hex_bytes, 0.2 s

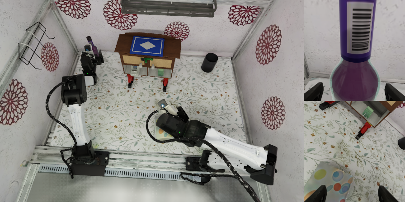R 99 719 311, -9 64 76, 83 -37 41, 70. L -376 835 801, -7 6 100, 100 0 7, 83. Camera 935, 1 89 46, 100 -1 0

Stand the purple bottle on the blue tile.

60774B78D8B676EA7140B7FA7FD80580080080018F
